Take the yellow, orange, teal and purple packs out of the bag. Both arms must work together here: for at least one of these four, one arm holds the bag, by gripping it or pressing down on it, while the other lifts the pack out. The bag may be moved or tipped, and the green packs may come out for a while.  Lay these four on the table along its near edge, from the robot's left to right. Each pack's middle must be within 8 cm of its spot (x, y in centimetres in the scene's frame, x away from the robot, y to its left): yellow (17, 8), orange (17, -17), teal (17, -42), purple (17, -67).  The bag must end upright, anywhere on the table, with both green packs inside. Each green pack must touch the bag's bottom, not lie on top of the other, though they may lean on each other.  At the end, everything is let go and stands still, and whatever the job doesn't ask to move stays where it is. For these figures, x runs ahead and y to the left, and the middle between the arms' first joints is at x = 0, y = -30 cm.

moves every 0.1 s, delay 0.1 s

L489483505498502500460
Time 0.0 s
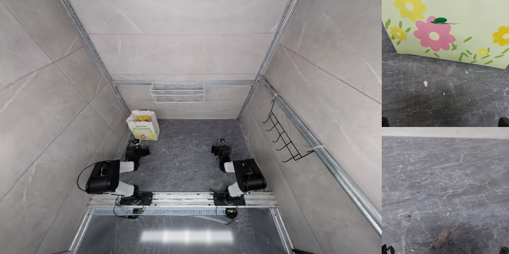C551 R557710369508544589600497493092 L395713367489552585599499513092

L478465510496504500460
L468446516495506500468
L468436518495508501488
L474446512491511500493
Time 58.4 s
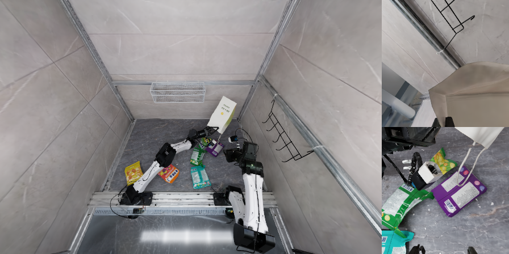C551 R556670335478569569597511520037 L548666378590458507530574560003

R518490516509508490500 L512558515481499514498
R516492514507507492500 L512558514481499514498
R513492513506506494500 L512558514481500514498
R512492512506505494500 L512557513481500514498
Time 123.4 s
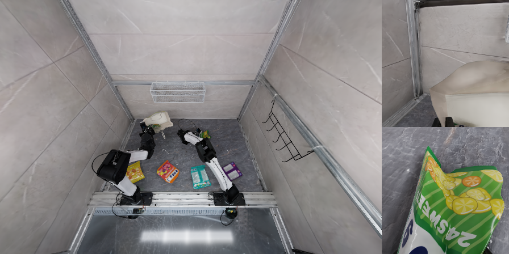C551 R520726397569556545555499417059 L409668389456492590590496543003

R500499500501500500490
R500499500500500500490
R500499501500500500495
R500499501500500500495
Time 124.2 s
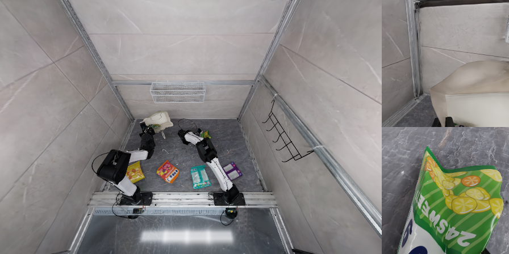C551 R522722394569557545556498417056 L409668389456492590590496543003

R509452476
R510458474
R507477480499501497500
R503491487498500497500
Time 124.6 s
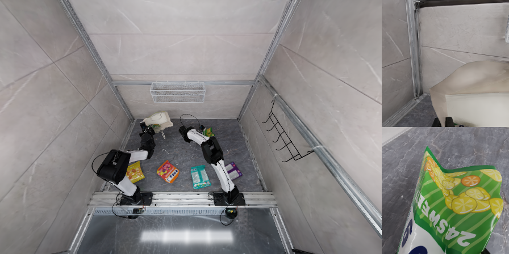C551 R526705389568557546555501417056 L409668389456492590590496543003

R499503492498500497500
R498506494498500497500
R498506494499499497500
R497506495499499497500
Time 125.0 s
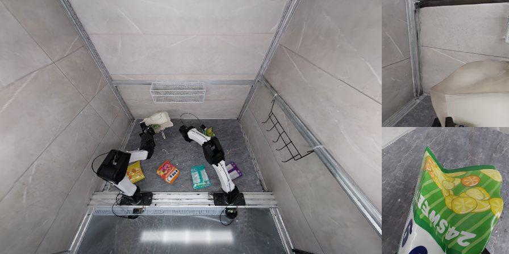C551 R526702387569557545555501416056 L409668389456492590590496543003

R497506496
R498502499
R501502500
R502502501
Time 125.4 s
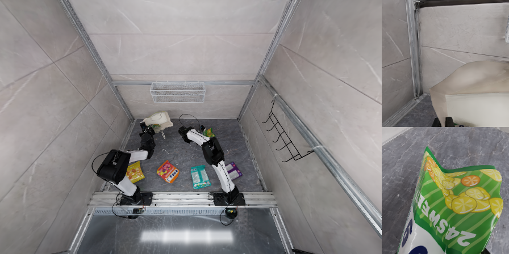C551 R525703386569557545555500417056 L409668389456492590590496543003

R502502501
R502502501
R502502501
R502502501
R502502501
R501503501
R501503500
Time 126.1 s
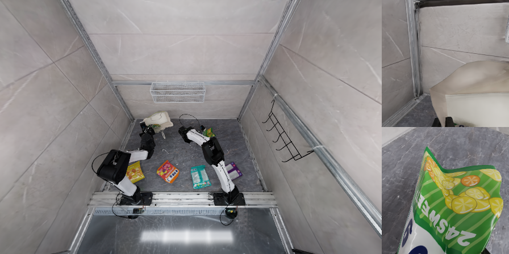C551 R525703386569556546555500417056 L409668389456492590590496543003

R500502500
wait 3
R495489492500498504500 L514502498499504502497
R489478483500495507500 L528505496498509503498
R485468474501493510500 L540508494498513504498
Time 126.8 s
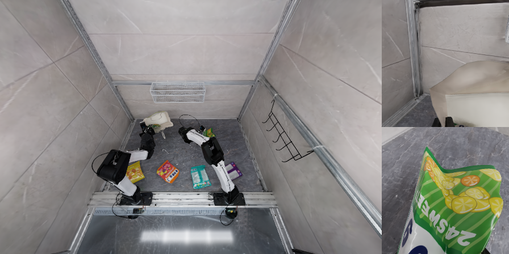C551 R526704385570556545556497417056 L409668389457492590590497543003

R483464479502493511500 L536508494498512504497
R479458479503492515500 L539506493498514505497
R479462478502491517500 L541504493499514505497
R479466472499490517500 L547504491499516506497
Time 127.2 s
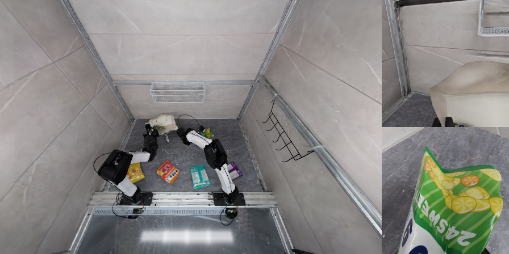C551 R522695379564557551561502421056 L419670387467492594594500533003

R474464471499488520500 L538502493499513505498
R472462471499487521500 L523501495499509503497
R474466473499487520500 L510501497500505502498
R473468474498486521500 L505501497500503501497
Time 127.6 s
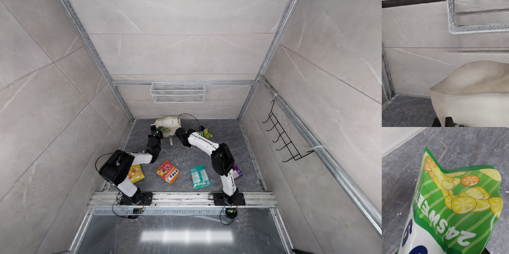C551 R517685371552564557568510427056 L429671386478492597597504522003

R471469473498484523500 L504501497
R473475478498486520500 L504501498
R470473477498484522500 L504500498
R467471478499483524500 L503498498
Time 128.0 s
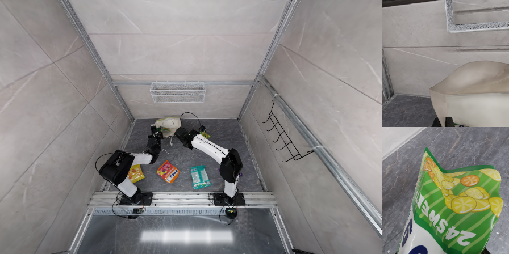C551 R512677364536570561573519435056 L429671386479492598598505521003

R463470475498480527500 L502498499
R460466475499478529500 L501498499
R458466476499477530500 L500497499
R455468478500477529500 L500497499
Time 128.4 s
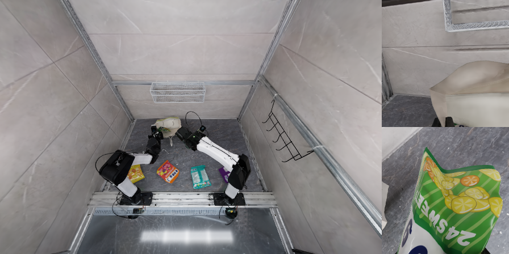C551 R506670357515575564577532445056 L430672385480492598598505520003

R452469479500476530500 L499498499
R450469480500476530500 L499498500
R448467481500475531500 L499498500
R445463481501475532500 L500498500
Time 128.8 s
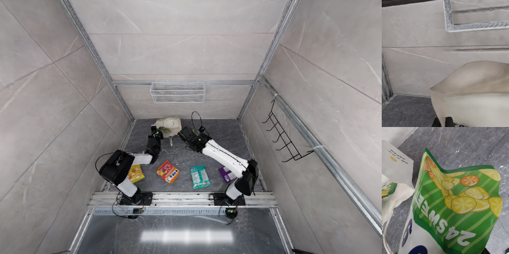C551 R497666352490577563577546456056 L430672385480492598598505520003

R442462482502474533500 L500498500
R442462483503475532500 L500498500
R450464486503478528500 L500497500
R453465490504480526500 L500498500
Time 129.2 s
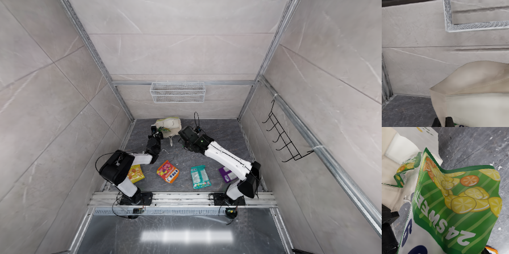C551 R487664349467575557573559465056 L430672385480492598598505520003

R456466493505482525500
R458468495505483523500
R462469497505484522500
R467469498506486519500
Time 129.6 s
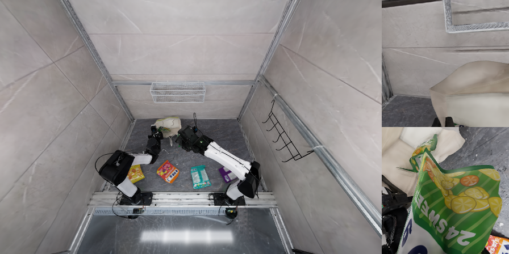C551 R480663348454571553568567471056 L430671385480492598598505520003

R472474500506488516500
R475478502505490514500
R477481504505491512500
R478483506505491512500
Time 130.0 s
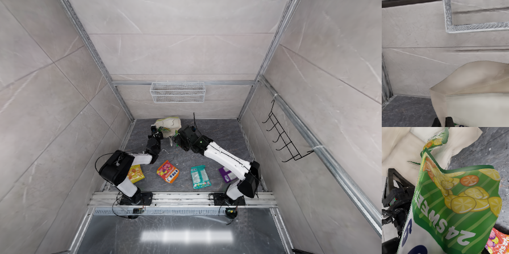C551 R476661349448568552566570473056 L430671385480492598598505520003

R480482508505491512500
R481479506505491512500
R481477503506491512500
R481476501506491512500
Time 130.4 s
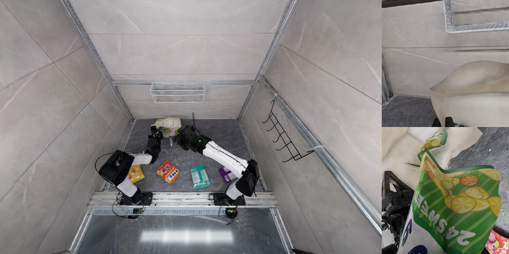C551 R476664351448569551566570473056 L430671385480492598598505520003

R481474500506491512500
R481475500506491512500
R482475499505492512500
R483476500505493511500
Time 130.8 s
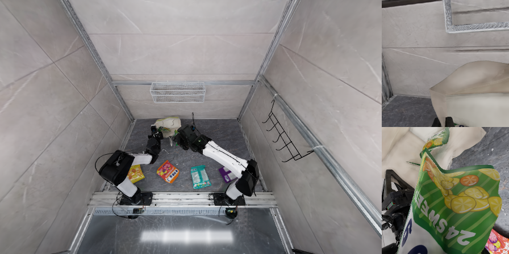C551 R475663351447568551566571475056 L430671385480492598598505520003

R486479500504494510500
R490482500504496508500
R493485500503497506500
R497489500503499504500
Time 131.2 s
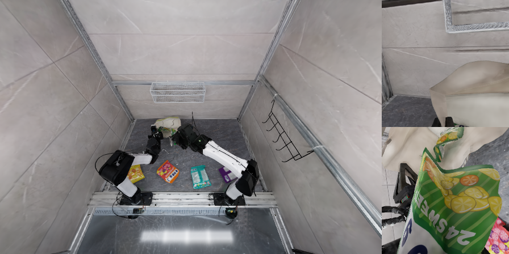C551 R471660351440563549562576480056 L430671385480492598598505520003

R500492500
R501494500
R502496499
R503498499
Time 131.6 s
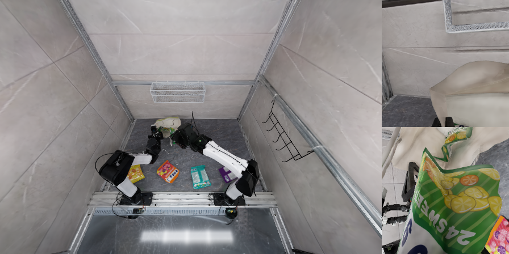C551 R470658351438560550560578482056 L430671385480492598598505520003

R502499499
R502501500
R501503500
R501503500
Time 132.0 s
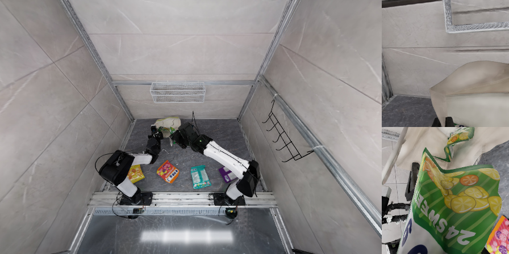C551 R471657351437559550560578482056 L430671385480492598598505520003

R501503500
hold
hold
hold
hold
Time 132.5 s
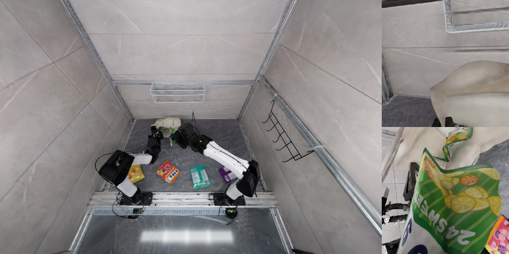C551 R471657351438560550560578482056 L430671385480492598598505520003

R501504510
R501507520500501498500
R498514530
R491521536
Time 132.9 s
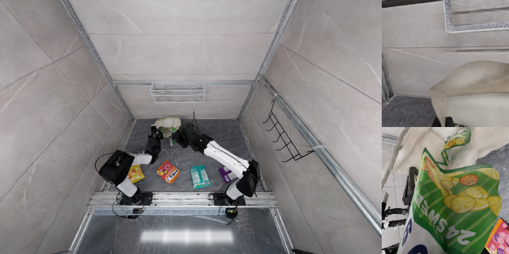C551 R473658354439560552560577481056 L430671385480492598598505520003

R485523537
R482519537500497502500
R481514537501496503500
R481511538502496504500
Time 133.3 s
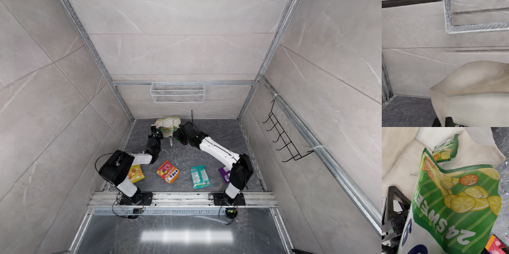C551 R472668364443564552563574477056 L430671385480492598598505520003

R481512538502496504500
R482516537502496503500
R483513531501496503500
R485508524502496503500
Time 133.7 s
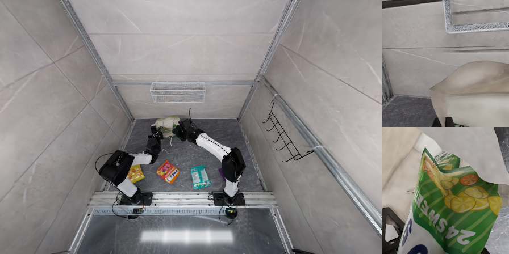C551 R470674375443563552562575478056 L430671385480492598598505520003

R487500515502497503515
R489496509502497503515
R490495507501497503510
R492501505500497502500
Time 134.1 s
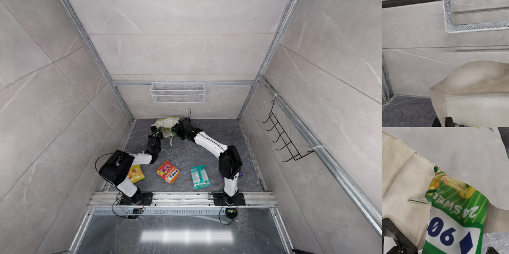C551 R468674379441561553561576480069 L430671385480492598598506520003

R494506503498497501500
R494508503498497500500 L501497499
R506497490498498500500 L501497499
R518485477 L500497500
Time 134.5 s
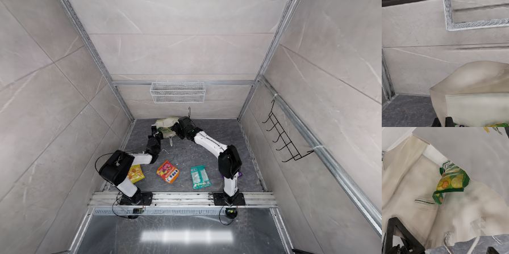C551 R467673380440560553560578482070 L429672385480493598598507521003

R529473465 L500497500
R537462456 L500497500
R529467466 L501497499
R519485478 L500497499
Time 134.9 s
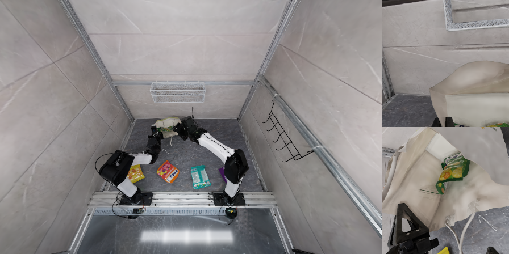C551 R472664372438558553559579483070 L429672385480493598598506521003

R511507488496500496500 L500497499
R508519492494500495500 L500498500
R507517493494500495500
R506516493495500496500
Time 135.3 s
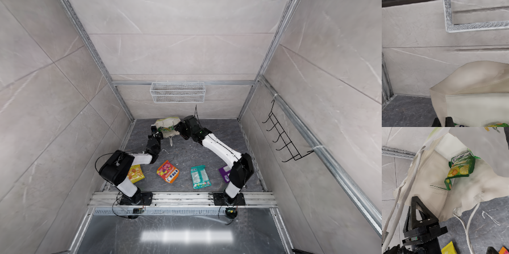C551 R475660370438557554559579484070 L430671385480492598598505520003

R505513494496500497500
R503509496497500498500
R502501498
R501497499
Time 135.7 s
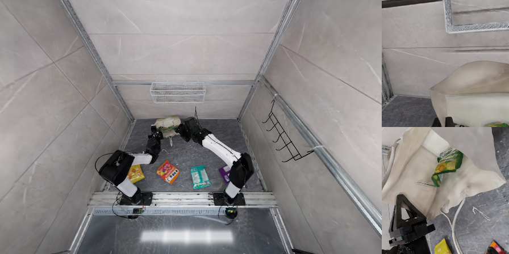C551 R476664368440562551562576480070 L430671385480492598598505520003

R500496500
R500495500
R500495500
R500495500
R500495500
R500495500
R500496500
R500496500
R513496494
R526496487
R538497482
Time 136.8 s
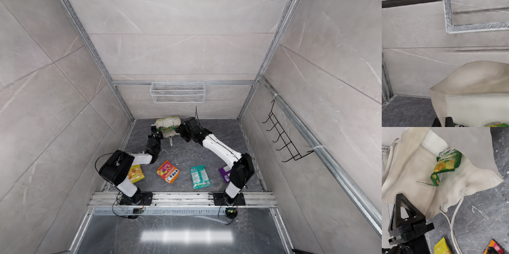C551 R478664367440562551561576480070 L430671385480492598598505520003

R540498480 L500499501498500500498
R538502479 L499498502
R537508478499497498500 L499498503496500500498
R537510478499497498500 L499493507493500499498
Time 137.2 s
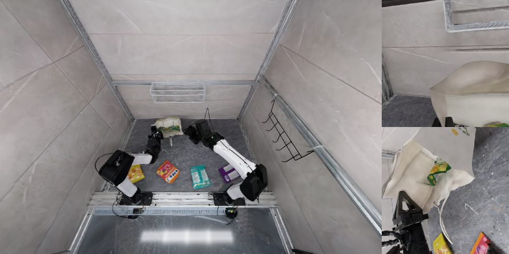C551 R492661361439559554559578480070 L430672385480493598598505520003

R537511478498497498500 L498488511490501498498
R536511477498497498500 L496485513488501498498
R536511476498497498500 L493487515484501497498
R536512476497496497500 L491495515480501498498
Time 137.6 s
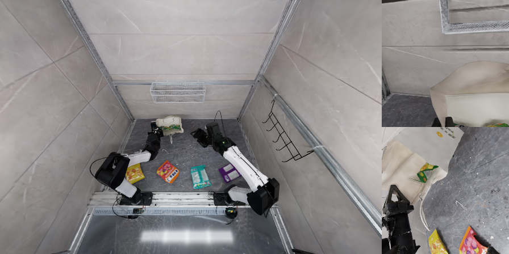C551 R506660355440558555558579481070 L430666389482499598598504518003

R536513476496496497500 L492502515477501499498
R521513482496495498500 L492506516473501498498
R507515487495495498500 L491507517469502498498
R497516492495495498500 L490509518467502497498
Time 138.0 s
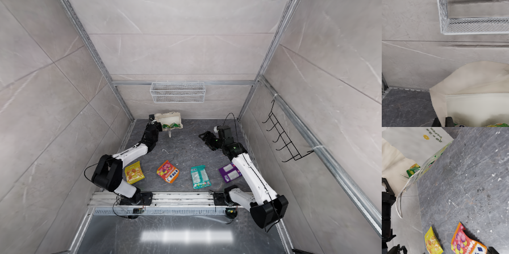C551 R517659349440557556558579482070 L429660396484515597599504516003

R496516496495496498500 L489517518465502497498
R496515497496497498500 L490536517462502498498
R496514498496497498500 L491551514458503499498
R497513499496498498500 L490558511457503499498
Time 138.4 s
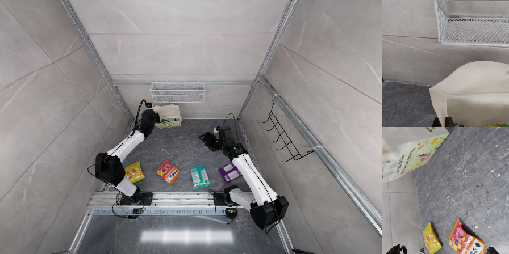C551 R517660348439558554559579482070 L427653406487536593599501513003

R498509500497499499500 L490555509458503498498
R499506500 L489552505461503498498
R499502500 L490550502463503498498
L491550493469502499498
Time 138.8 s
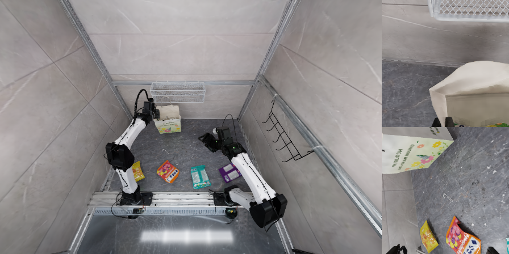C551 R517663348439560552560577480070 L425661416492561579600502509003

L493550486474501500498
L494546479479501501498
L495537481483501501498
L495528485488500501498
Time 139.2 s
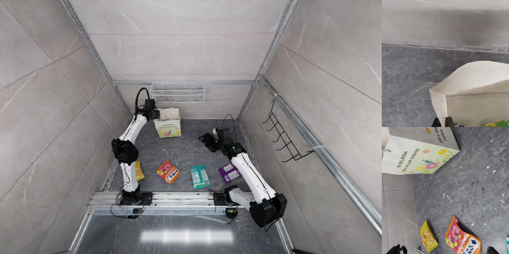C551 R517663348439561552560577480070 L425669417494573569600501507003

L493526487489499502498
L493526487489499502527
L492525487489499502527
L492525487489499503520
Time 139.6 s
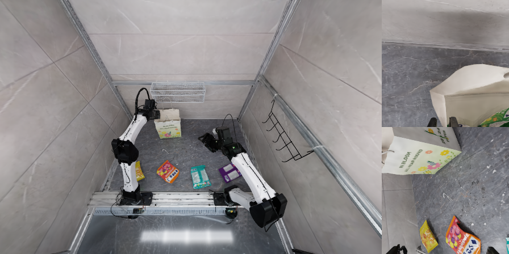C551 R516663348439561551560577480070 L425669417495573569600500507018

L491527485488500504500
L492527485488500504500
L493526486488500504500
L495509479490500503500
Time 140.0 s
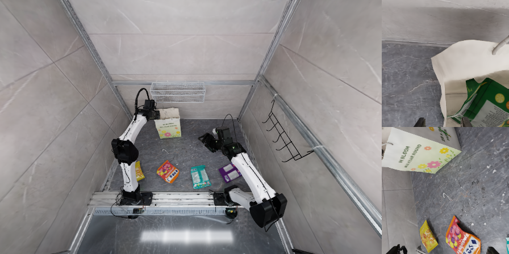C551 R516663348439561551560577480070 L424670416495574567600500508028

L497496475491500503500
L497488470492500503500
L497488472492500503500
L498481474495500502500
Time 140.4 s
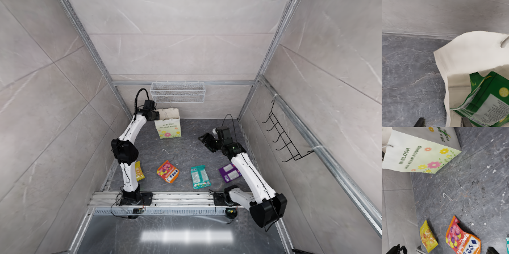C551 R516663348439561551560577480070 L424671413494577563600501508029

L499476477498500502500
L499472479
L500469480
L500469483
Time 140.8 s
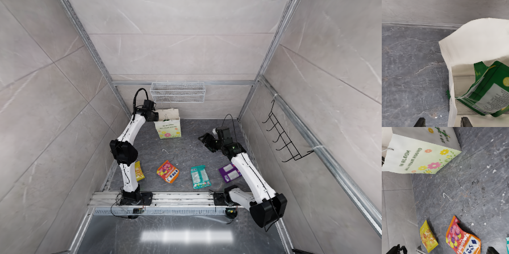C551 R516663348439561551560577480070 L423670409493580559600503508029

L501470485
L501471486
L501472485
L501470486
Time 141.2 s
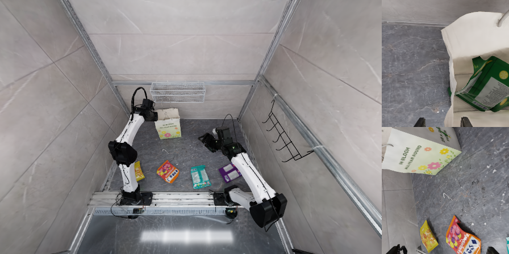C551 R516663348439561551560577480070 L422667407493581559600503508029

L501472488503500500500
L501473490504500500500
L501474492504500500500
L502476493504501500500
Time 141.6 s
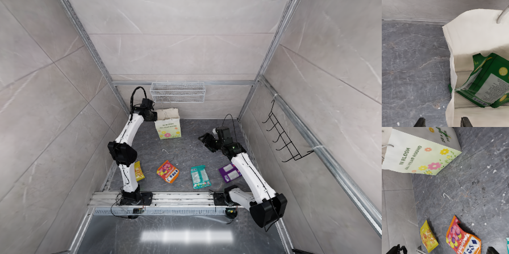C551 R516663348439561551560577480070 L422666406492581558600504508029

L502476493504501500500
L503477494505501500500
L502479495505500500500
L502484496504500500500
